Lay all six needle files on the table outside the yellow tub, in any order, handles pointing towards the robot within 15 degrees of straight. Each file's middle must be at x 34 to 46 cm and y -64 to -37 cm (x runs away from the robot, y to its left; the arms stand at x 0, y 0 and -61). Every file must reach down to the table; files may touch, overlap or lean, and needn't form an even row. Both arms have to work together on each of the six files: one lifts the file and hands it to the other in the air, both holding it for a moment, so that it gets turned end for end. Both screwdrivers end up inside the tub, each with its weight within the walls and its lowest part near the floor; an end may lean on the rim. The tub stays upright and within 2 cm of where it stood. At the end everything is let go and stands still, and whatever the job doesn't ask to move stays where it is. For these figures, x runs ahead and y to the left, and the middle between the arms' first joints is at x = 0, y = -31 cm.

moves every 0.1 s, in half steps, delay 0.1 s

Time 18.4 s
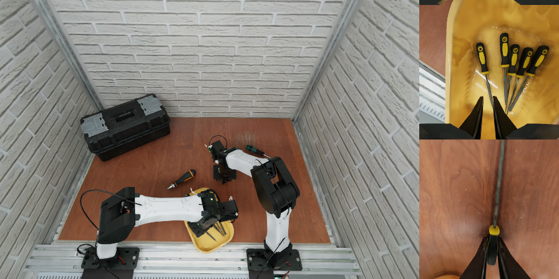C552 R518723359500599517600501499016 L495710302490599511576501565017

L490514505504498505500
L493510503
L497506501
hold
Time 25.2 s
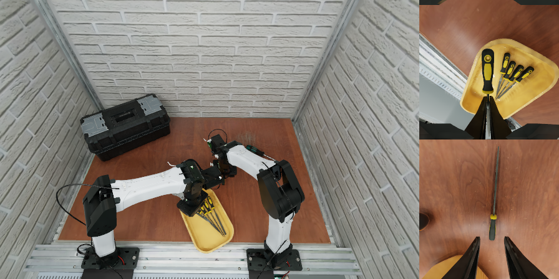C552 R517712359500598519600500498039 L486696312504599485557510581006

R479460485522506507500 L511410577445454437495
R469448478531510510500 L515404597453456433495
R460440473538512512500 L510412605455456432495
R443426467550518515500 L497420607460458435495
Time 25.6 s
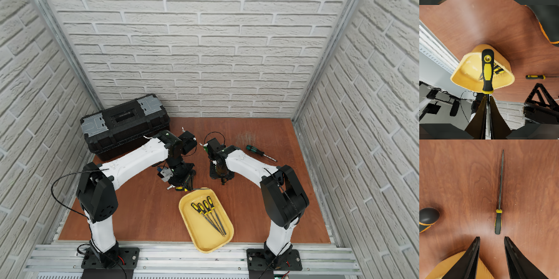C552 R514709355499596527600502496039 L483687332538587468534519592006

R432414465560522517500 L490420610464458437495
R423410468570528520500 L493424595473464445496
R423410476575532523500 L495432579480470452495
R426420489578538526500 L498444553487480464495
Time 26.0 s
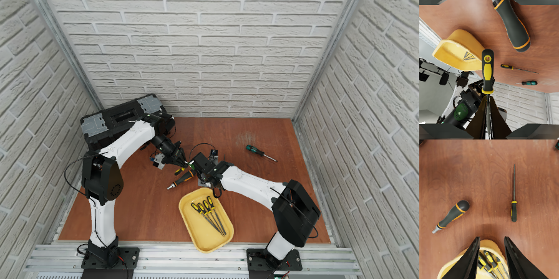C552 R500698347495586552599509494039 L478682353566569470515527595006

R428426498582540528500 L502450539494486472495
R430438510585540527500 L508458517496492481496
R428454516583540526500 L511460502497496486495
R429470524583540526500 L511464493497498489496
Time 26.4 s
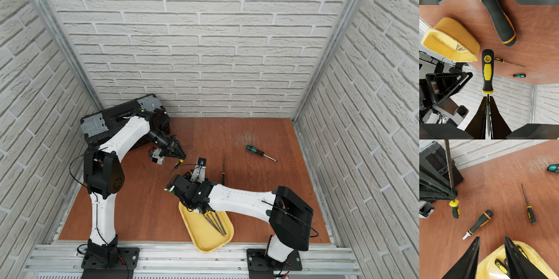C552 R485690344494561579597523489039 L476680361574562473510529595006

R425468526584538529500 L511464493499498490496
R424458542582534530500 L510466495499500490495
R427448556580532534500 L510466495499500490496
R454440566559524530500 L509470494500500493496
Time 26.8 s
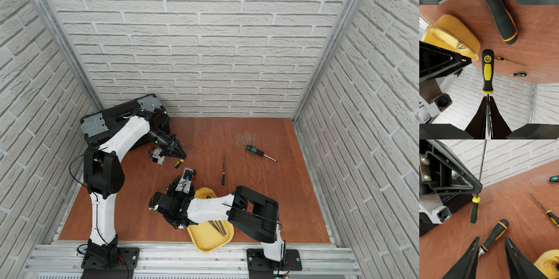C552 R473694348503529596594532488039 L477678361575560473511529595006

R480438570541518525500 L506480494
R497440564527514521500 L503488495
R505448555517510515500 L502490497
R500464531510504511500 L501492498
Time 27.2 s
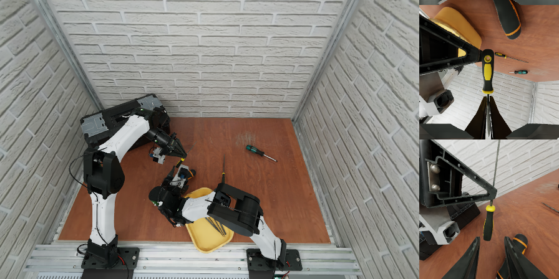C552 R469690357507512599590541488039 L477676360576558472511530595006

R495480511506500506500 L500494500
R493490500 L498494499
R493494500 L498494499
R494496499 L500494500
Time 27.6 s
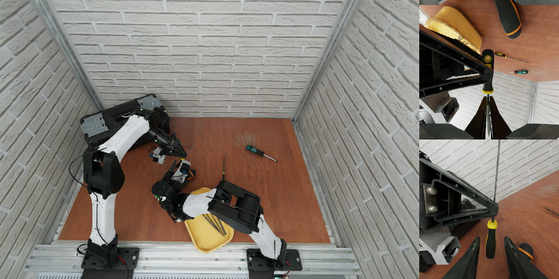C552 R470686361510508599588546487039 L477676360577558472511531595006

R494496499 L500494500
R494498499 L498494499
R496498500 L498494499
R496498500 L500496500
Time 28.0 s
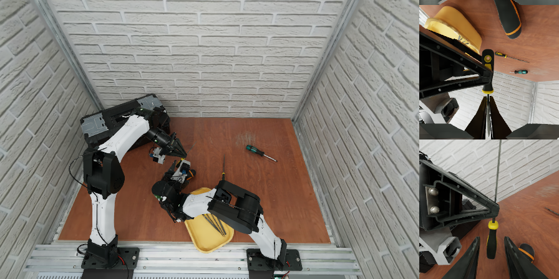C552 R470686361510507599588546488039 L477676360577558472511530595006

R496500500
R496500500
R496500500
R497500498
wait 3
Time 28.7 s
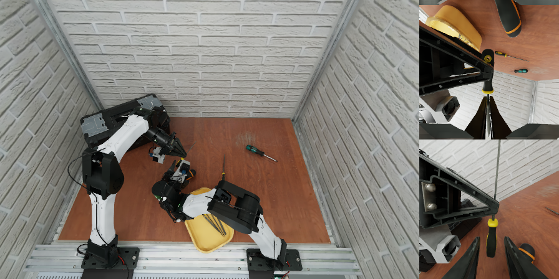C552 R469686361509507599588546488039 L477675360577558473511530595006

hold
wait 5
R500500500500502500460
R500500500500502500460
R500500500500500500482
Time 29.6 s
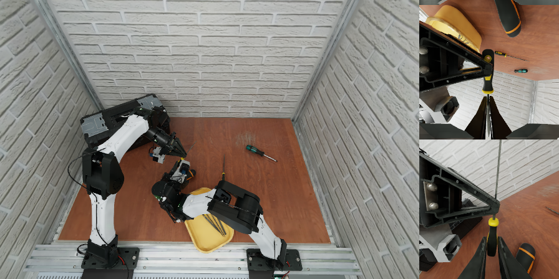C552 R469686361509507599588546488017 L477675360577558473511529595006

R500500500500500500485
R500500500501500498485
R502500501500500500485
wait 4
L500502500500500500524
L500502500500500500524
L500502500500500500518
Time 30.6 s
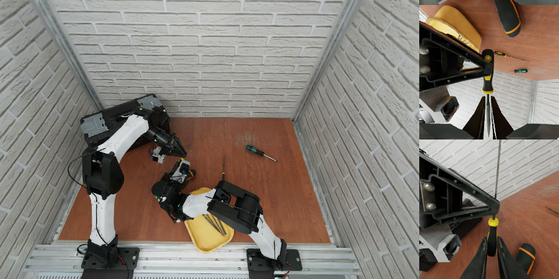C552 R469686361509507599588546488016 L477675360577558473511529595019

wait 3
R512508496 L486496496497500501500
R524518492 L474490496496502502500
R553530484490498496490 L475490494499504506500
R573532477482496496490 L476492497502506508500
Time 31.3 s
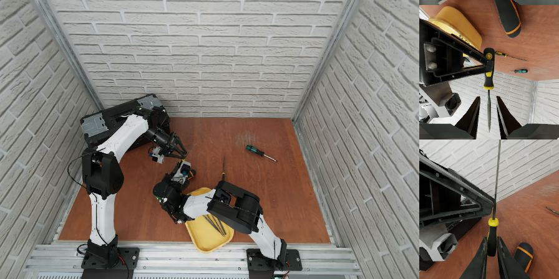C552 R470687361509508599588546488016 L477675360577558473511530595028

R587506474461488494490 L485504493502506508500
R589480475446484497490 L492512490501506510500
R593474476432482493490 L495520490503506511500
R600498468422480484490 L497522486503508514500
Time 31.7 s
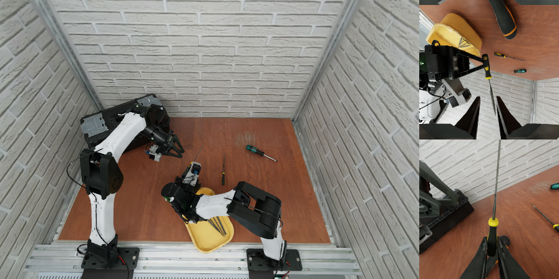C552 R481688357502524597591540488016 L474673360574562474511527596028

R604536462413476474490 L497528479507512519500
R603550460410474470490 L501532472511514524500
R603550468411472473490 L504542460518520535500
R602546472412472475490 L503544454526524542500
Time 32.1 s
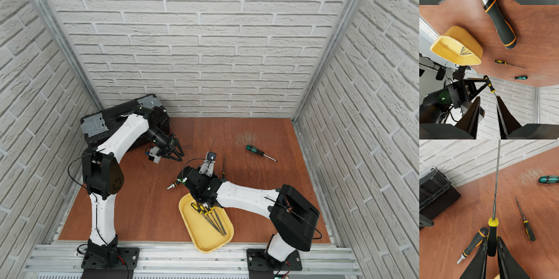C552 R495688355498554584595528484016 L474677359568567472512527595028

R603558482412468478490 L502546444537532554500
R601568490413466481490 L502552437543536563500
R595590498415464482490 L498556435550538567500
R591610502415462482490 L495556440555540567500
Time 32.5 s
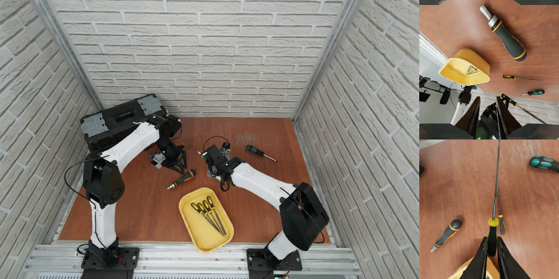C552 R512696357498583555598513484016 L476685348545584472523520595028

R562614492433466486490 L489550453560538566500
R537604483452472494490 L487542464564538564500
R512574477475480498490 L496534476569538560500
R497556482487486501490 L504526486572538555500
